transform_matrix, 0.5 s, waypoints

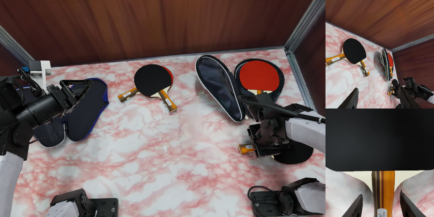R 181 -267 20, 1 -5 -100, -99 -10 0, 50. L 298 243 284, 69 -63 -35, -14 -59 79, 57. Camera 0 2 729, 44 6 -89, -3 -100 -9
right matrix: 0.102 -0.995 0.008 0.181 -0.993 -0.103 -0.055 -0.267 0.055 -0.002 -0.998 0.020; gripper: 0.050
left matrix: 0.710 -0.143 0.690 0.298 0.497 -0.592 -0.634 0.243 0.499 0.793 -0.349 0.284; gripper: 0.057

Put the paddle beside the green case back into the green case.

right matrix: 0.104 -0.995 0.006 0.178 -0.992 -0.104 -0.066 -0.267 0.066 0.000 -0.998 0.016; gripper: 0.011
left matrix: 0.710 -0.144 0.689 0.298 0.496 -0.592 -0.635 0.242 0.499 0.793 -0.349 0.284; gripper: 0.056
